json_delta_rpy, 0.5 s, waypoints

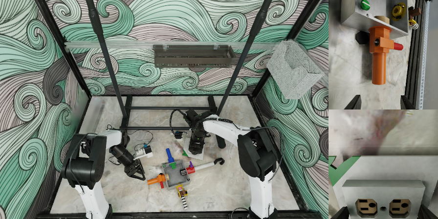R 343 -104 40, -1 -1 -100, 96 -28 -1, 75. L 192 166 57, -46 -64 -62, -68 -20 70, 45. Camera -52 74 844, 63 -1 -78, -1 -100 1

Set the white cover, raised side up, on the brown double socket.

{"right": {"position": {"x": -2.6, "y": -4.7, "z": -1.3}, "rotation": {"roll": -0.7, "pitch": 1.1, "yaw": 0.0}, "grip": 0.35}, "left": {"position": {"x": -0.2, "y": 0.0, "z": -0.1}, "rotation": {"roll": 0.0, "pitch": 0.1, "yaw": 0.0}, "grip": 0.46}}
